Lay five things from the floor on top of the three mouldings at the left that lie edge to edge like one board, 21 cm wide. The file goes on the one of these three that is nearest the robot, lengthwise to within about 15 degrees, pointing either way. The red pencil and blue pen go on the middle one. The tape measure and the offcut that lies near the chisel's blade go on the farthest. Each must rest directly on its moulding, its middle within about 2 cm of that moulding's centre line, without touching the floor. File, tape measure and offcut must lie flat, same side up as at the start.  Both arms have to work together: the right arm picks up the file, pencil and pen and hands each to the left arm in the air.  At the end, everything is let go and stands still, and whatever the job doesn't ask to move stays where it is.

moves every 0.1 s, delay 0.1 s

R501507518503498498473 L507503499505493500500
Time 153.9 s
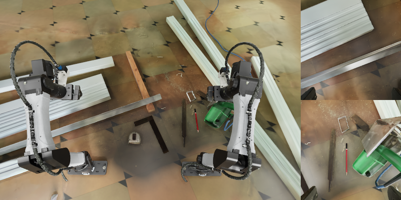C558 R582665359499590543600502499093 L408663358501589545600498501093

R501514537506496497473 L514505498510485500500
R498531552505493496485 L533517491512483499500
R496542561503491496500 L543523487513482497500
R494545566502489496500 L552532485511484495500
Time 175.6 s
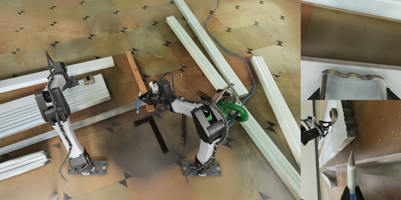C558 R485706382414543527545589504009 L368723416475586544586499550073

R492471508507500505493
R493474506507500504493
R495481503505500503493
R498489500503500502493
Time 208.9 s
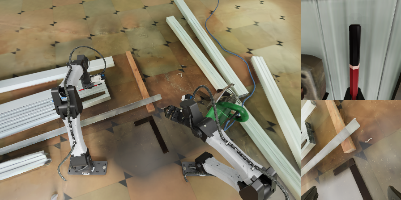C558 R530693352460568561583555493092 L402722411491598516539518410006

L497506499
L497506498
L497505498
L499504499
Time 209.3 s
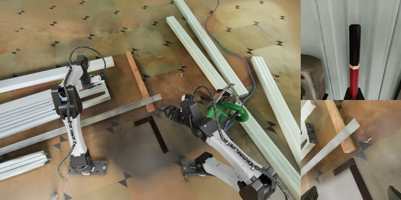C558 R530693352460568561583555493092 L401723411492598515540517410006

hold
L502501500
L502501499
L501501499
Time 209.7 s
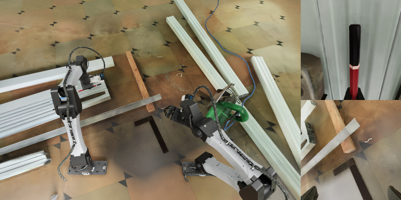C558 R530693352460568561583555493092 L401723411493599516541517410006

hold
hold
hold
L500495500500500500525
L500491501500500500525
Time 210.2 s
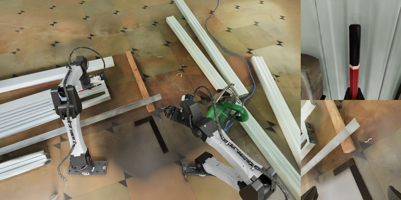C558 R530693352460568561583555493092 L401723411493599515541517410011

L501476495499500500519
L502461489498499499500
L505447487500496498540
L508437487502493497540
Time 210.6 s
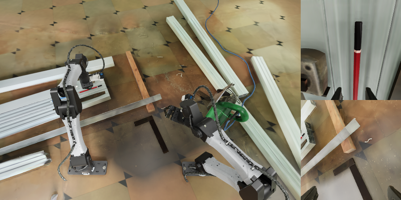C558 R530693352460568561583555493092 L402717411493599515542516411048

L515439481505489495540
L521441474507487493524
L521455470505491495515
L520466475504496497500
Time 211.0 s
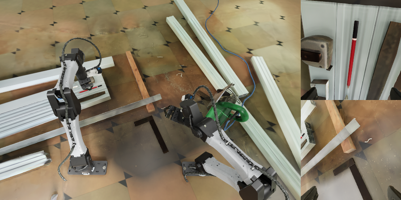C558 R531693352460568561583555493092 L405703405496598517553517417092

L514479485502499498500
L508487492
L504489496
L503488497
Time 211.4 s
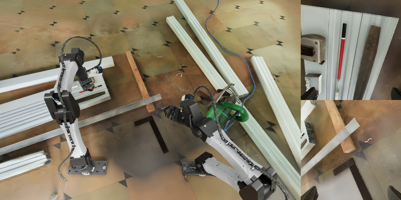C558 R531693352460568561583555493092 L408701402498598517554516417092

L503488497
L502488497
L502488498
L502488499503500501500
L502489500503500501500
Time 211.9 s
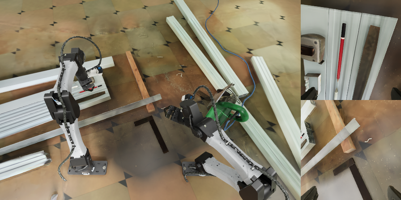C558 R531693352460568561583555493092 L408700401498598518554516418092

L501493500
L500498501
L498501501
L498502501
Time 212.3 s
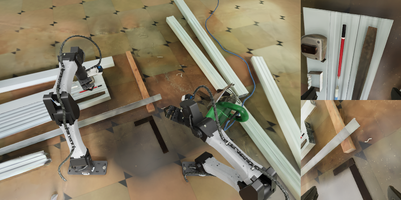C558 R531693352460568561583555493092 L409698401497598519554517418092

L498502501
L499502501
L499502501
L499502501
L499502501
L499502501
L500502501
L500502501
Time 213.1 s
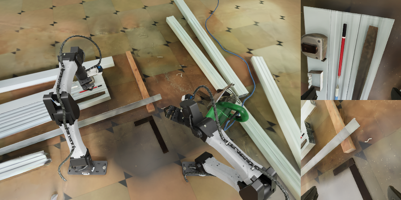C558 R531693352460568561583555493092 L408697401497598519554518418092

hold
hold
hold
hold
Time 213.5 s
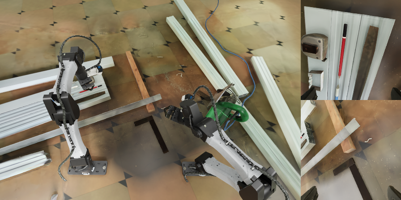C558 R531693352460568561583555493092 L408697401497598519554518418092

hold
hold
hold
hold
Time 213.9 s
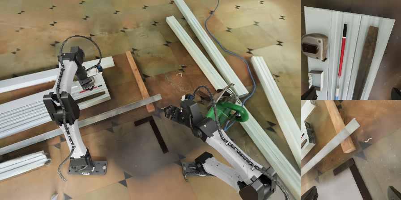C558 R531693352460568561583555493092 L408697401497598519554518418092

hold
hold
hold
hold
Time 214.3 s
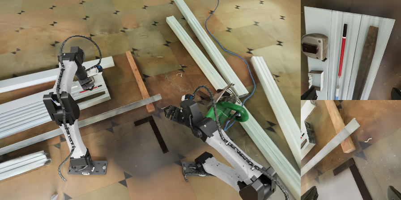C558 R531693352460568561583555493092 L408697401497598519554518418092

done
